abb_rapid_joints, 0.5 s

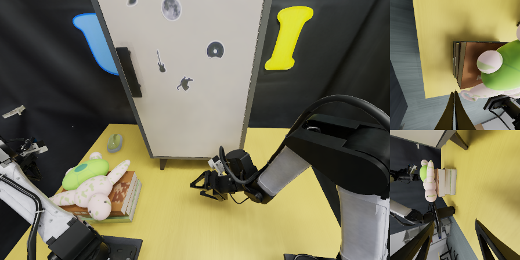R joints 44 116 37 43 -38 60, 221 52 150, 3 89 -45, 10 -45 -89, 69. L joints 63 132 113 -85 9 57, 202 646 199, 2 -27 -96, 12 -96 27, 0. Camera -82 -2 702, 74 12 -66, 10 -99 -6
T_ROB_R: MoveAbsJ [44.2,115.7,36.9,43.4,-37.6,60.1], vmax, fine, tool0;
T_ROB_R: g_MoveTo 69.4;
T_ROB_L: MoveAbsJ [62.6,131.5,112.6,-84.9,9.0,56.9], vmax, fine, tool0;
T_ROB_L: g_MoveTo 0.0;

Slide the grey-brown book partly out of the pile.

T_ROB_R: MoveAbsJ [48.9,137.5,50.2,62.3,-41.5,71.4], vmax, fine, tool0;
T_ROB_R: g_MoveTo 68.4;
T_ROB_L: MoveAbsJ [64.5,140.4,110.9,-80.9,12.7,60.2], vmax, fine, tool0;
